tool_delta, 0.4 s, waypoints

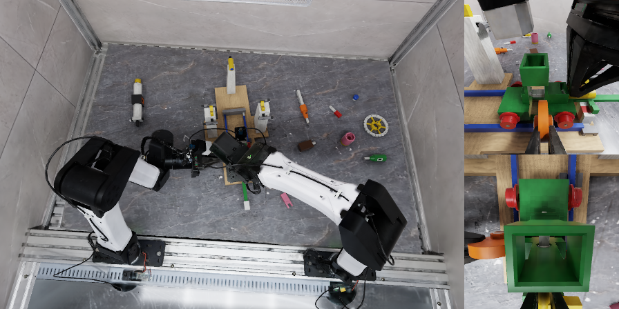R 43 763 231, -2 96 28, 99 -1 12, 12. L -28 769 268, 97 21 12, 12 -1 -99, 8. Camera 829, 1 94 34, 100 -1 0

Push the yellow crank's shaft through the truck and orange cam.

R486502494497501496488 L500500500500500500492
